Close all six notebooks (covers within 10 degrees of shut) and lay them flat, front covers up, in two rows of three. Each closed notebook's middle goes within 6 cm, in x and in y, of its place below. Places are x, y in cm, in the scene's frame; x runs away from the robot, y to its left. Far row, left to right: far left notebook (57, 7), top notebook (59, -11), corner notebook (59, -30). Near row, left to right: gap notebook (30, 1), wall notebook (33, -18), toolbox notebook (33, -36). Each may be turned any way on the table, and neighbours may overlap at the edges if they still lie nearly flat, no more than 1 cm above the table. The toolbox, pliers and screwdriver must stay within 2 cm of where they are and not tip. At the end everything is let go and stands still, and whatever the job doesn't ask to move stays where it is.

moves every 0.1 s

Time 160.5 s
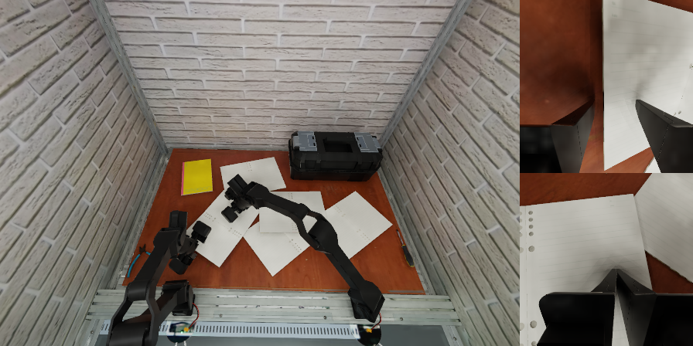C552 R476721377463586535566498575000 L443719328519595525551469580048

R501507497 L503502504
R501507497 L503501506
R501507497 L503499506
R501507497 L502496505
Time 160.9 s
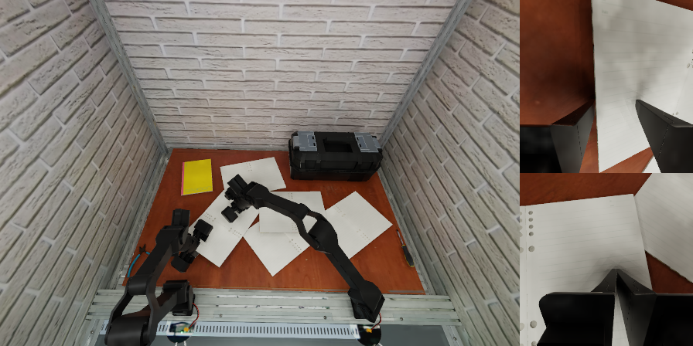C552 R476721377463586535566498575000 L445720330519595525551469580048

R501507497 L501494503
R501506497 L501491503
R501507497 L502489504
R501507497 L502486505
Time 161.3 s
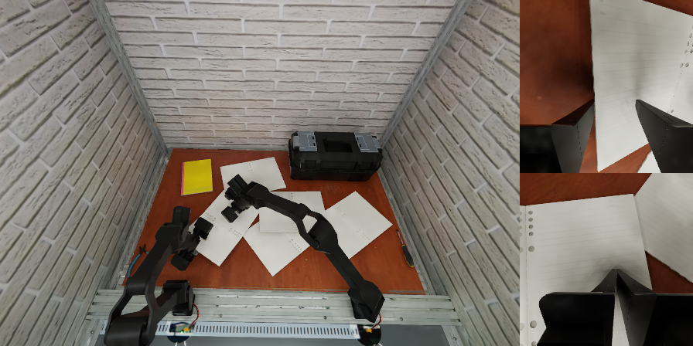C552 R476721377463586535566498575000 L445717330518595524551470581048

R501507497 L503485505501501498500
R500507497 L503485505502501498500
R500506497 L503485505503501498500
R501506496 L504485506503500498500
